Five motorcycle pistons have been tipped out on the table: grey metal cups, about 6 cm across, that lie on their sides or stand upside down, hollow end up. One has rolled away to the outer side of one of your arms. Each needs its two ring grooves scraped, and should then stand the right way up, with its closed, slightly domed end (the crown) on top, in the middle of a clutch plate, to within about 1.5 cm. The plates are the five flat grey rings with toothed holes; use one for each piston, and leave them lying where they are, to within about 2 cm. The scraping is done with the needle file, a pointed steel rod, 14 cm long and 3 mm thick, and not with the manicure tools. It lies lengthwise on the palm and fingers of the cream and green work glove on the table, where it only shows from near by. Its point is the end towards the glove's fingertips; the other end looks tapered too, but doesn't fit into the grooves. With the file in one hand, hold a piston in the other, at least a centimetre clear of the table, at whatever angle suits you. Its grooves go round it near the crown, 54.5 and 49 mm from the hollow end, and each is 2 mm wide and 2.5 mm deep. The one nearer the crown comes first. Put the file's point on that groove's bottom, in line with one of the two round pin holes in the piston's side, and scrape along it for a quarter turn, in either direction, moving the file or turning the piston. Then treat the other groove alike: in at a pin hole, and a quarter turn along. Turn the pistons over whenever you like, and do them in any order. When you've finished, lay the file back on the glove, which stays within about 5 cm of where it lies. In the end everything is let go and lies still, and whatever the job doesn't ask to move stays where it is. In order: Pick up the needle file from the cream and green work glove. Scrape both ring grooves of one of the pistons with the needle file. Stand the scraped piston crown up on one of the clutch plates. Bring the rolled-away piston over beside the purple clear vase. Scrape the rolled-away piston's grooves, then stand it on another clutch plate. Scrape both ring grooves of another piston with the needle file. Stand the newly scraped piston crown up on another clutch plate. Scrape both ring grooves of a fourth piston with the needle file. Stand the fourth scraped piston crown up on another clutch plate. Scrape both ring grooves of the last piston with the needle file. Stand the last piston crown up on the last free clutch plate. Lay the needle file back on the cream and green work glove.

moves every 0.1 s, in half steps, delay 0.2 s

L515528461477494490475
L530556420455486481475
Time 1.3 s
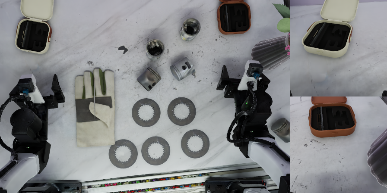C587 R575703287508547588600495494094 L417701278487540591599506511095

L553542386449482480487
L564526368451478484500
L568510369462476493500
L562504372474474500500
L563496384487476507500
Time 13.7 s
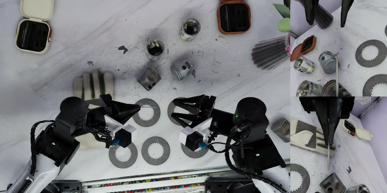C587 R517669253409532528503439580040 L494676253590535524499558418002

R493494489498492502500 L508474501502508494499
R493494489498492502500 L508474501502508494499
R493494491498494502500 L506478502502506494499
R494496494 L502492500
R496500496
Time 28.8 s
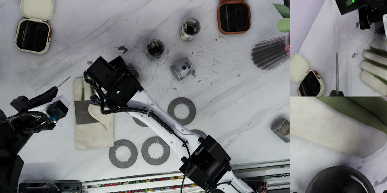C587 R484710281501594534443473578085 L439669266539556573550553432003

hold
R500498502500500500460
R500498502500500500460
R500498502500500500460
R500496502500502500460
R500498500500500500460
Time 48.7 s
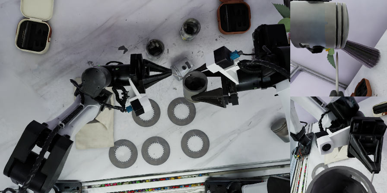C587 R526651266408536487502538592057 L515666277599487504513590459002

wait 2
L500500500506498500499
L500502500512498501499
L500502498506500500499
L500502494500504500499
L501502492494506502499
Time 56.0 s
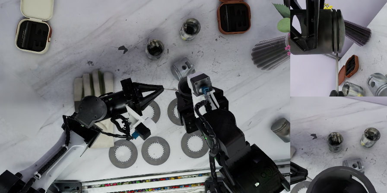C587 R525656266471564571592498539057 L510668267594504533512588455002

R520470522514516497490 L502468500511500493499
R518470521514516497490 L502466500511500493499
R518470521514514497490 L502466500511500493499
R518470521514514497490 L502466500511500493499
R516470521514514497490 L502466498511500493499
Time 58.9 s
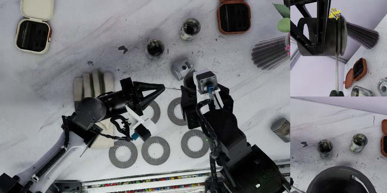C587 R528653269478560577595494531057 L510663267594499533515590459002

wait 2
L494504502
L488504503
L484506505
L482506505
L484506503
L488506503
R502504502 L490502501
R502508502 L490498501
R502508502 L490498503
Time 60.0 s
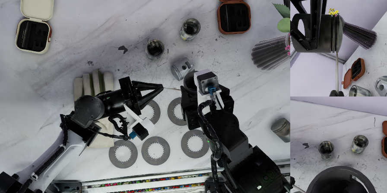C587 R527652269477558578595495531057 L509664267595500531514590458002

R502508502 L490498503
R502508500 L490496503
R502508500 L494492502
R502508500 L496490502
R502508500 L498488500
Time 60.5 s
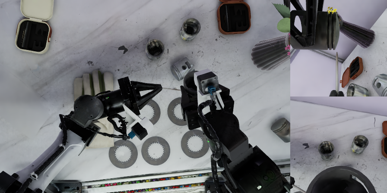C587 R527652269477558578595495531057 L508666267595501532513589457002

R502508500 L498488500
R502508500 L498490500
R502506500 L498490500
R502506500 L498492500
R502504500 L500492500
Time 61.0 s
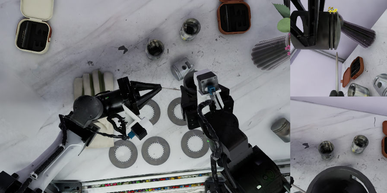C587 R527652269477559578595495532057 L508665267595500532514590458002

R502504500 L500494500
R502504500 L500494500
L500496500
hold
hold
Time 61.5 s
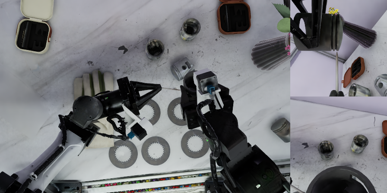C587 R527652269478559578595494531057 L508665267595500532514590459002

R481502489493472508490 L498498500500506496499
R461500479491446515490 L494498502502512494499
R456496471488420527490 L497502510503518492499
R459484463489406535490 L505512516503522492499
R463472457491398543490 L516518523501524492499
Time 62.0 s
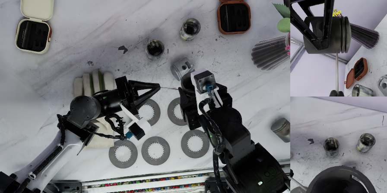C587 R526655268465563570589499545057 L506663268595496530516591461002

R464466449490394547490 L518516523501526492499
R466472447488394547490 L522510526501526492499
R470470446486396549490 L524508528501526492499
R474462448486404549490 L526510526499524492499
R480456448486412549490 L526512524498522494499
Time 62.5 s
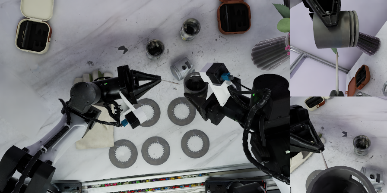C587 R527657267426557536556522580057 L509664274598491518516591461002

R484454451487424545490 L525514520496518496499
R488456451485436543490 L521514520496516498499
R489460465485452537490 L519514513496512498499
R487462481485466535490 L522514506496510498499
R489462481486480529490 L518516497496508500499
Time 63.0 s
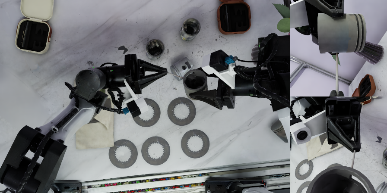C587 R527656268412547498515532594057 L512664278599486508516591461002

R490460477486490527490 L515518493496506502499
R490458475486496523490 L517516491496506502498
R490458479486500523490 L517516493496506502499
R489458483484500521490 L514518495496504502499
R489460485484502521490 L514518495494504502499
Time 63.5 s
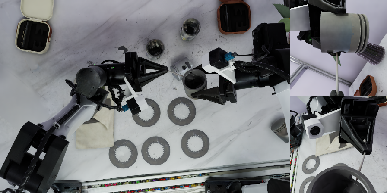C587 R527656268411544489505532595057 L512664279599486507516591461002

R489464487485502519490 L514518495494504502499
R491474487485502517490 L514520497494504504499
R495480492489502513490 L512520499494504504499
R496486496493502510490 L508518503494502502499
R498492500 L506512504
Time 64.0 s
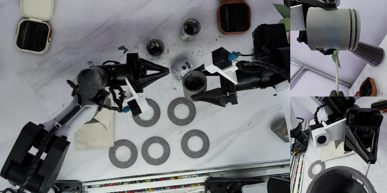C587 R526652266408537487502537593057 L513665277599485506516591461002

L502506502
hold
hold
hold
hold
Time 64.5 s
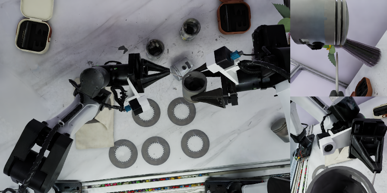C587 R525651266407534488502538592057 L514667278599486505515590459002

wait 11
L502498498
L504498498
L502498494
L503498492
L500500494
L498500494
L498500496
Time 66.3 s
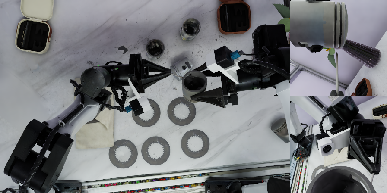C587 R525651266407534488502538593057 L515667277599486505514590459002

L498498496
L498500496
L498500496
L498498496
L498496498
L498492498
L498492498
L498492498
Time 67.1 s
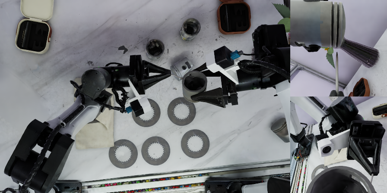C587 R525651266407535488502538593057 L515668277599487506514589457002

L498494500
hold
hold
hold
L500500500506500502499
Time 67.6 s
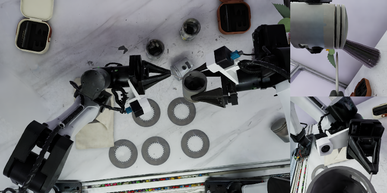C587 R525651266407535488502538593057 L515667277599486506515590458002

L500500498508502503499
L500500496502504502499
L500504494494506502499
L501506490488510503499
L501506488486512503499
L501506490496508504499
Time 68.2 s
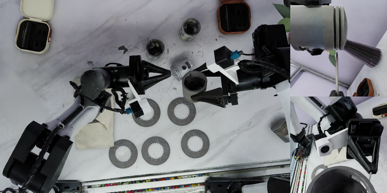C587 R525651266407535488502538593057 L514666276599486505514591461002

L501506492510506503499
L501506492510504503499
L501506490508506503499
L501506490488510503499
L501506488470512502499
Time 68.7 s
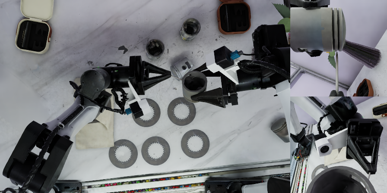C587 R525651266407535488502538593057 L515666276599487504514592462002

L501504492476510502499
L500504496488506501499
L500504496
L500504496
L500504496
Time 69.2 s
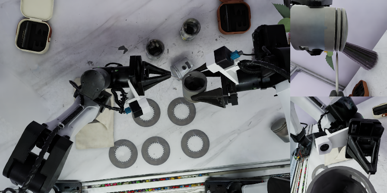C587 R525651266407535488502538592057 L515667276599487504513589456002

L500502496
L500502496
L500502496
L500502496
L500502496
L500502496
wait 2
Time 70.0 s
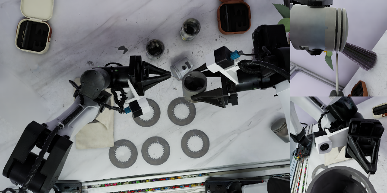C587 R525651266407535488502538592057 L514667276599487503513588454002

hold
L502502498516500501499
L502502496530498500499
L502502496528498502499
L502502496520500502499
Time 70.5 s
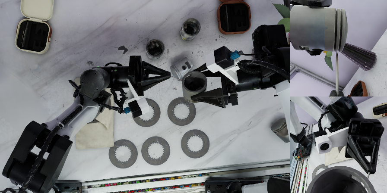C587 R525651266407535487502539592057 L514667275599487503513590457002

L502502498504500500499
L502502500490502501499
L502502502494500500499
L502500504498498500499
L502500504
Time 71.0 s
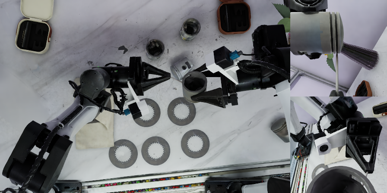C587 R526652266407535487502538592057 L514667275599488501512591461002

L502500504
L502500504
L502500504
L502500504
L502500504
L502500504
L502500504
L502500504
L502500504
hold
R500498502 L502498502496494498499
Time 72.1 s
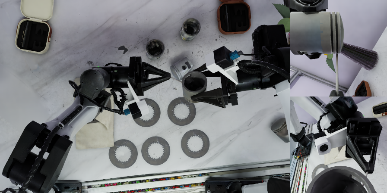C587 R526652266407535487502538592057 L514667275599487501512592462002

L502496500490490497499
R500500506502504498490 L500498498492492497499
R501502508502508496490 L498500494492494499499
R503504510503516492490 L495498492494494500499
R503502508505522488490 L495496488494496502499
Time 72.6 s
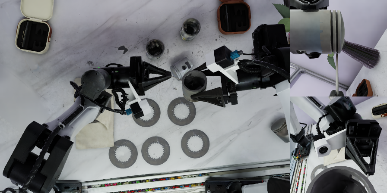C587 R525652267407535489503538592057 L515667276599487505514591461002

R503500508507530485490 L495494484496494502499
R505500512509534481490 L493494485496492502499
R507504517508538479490 L491500487496490504499
R508508523508540477490 L491502491496490504499
R504510522508542477490 L490506493494490506499
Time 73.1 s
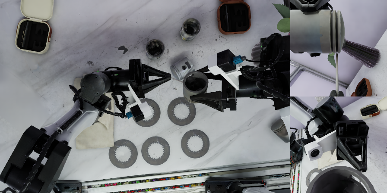C587 R526650266408539504519536592057 L514666274599487507515591461002

R504512522508542477490 L490506493494488506499
R506510525510544477490 L490504493494488506499
R510508529512546477490 L490502493496486504499
R510508529512548477490 L490502495496486504499
R512508531512548477490 L490502493496486504499
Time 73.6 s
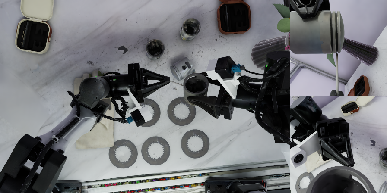C587 R526651265415548522540531586057 L514666272599490511514591460002

R514506531514550477490 L488500495496486504499
R518504533514550477490 L488498495496486504499
R520504534516552477490 L488496493496486504499
R523504536516552479490 L490496493498486502499
R525504536516554479490 L490496493498488502499
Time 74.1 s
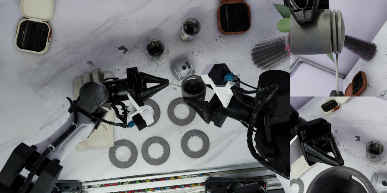C587 R525652265427555540559523577057 L513666270598493517513590459002

R527502536516554479490 L490494493500488502499
R527500536518556477490 L489490491500488502499
R529496536518556477490 L489488489500488502499
R531496536520556479490 L491486489500488502499
R535494537520558479490 L491486489502488500499
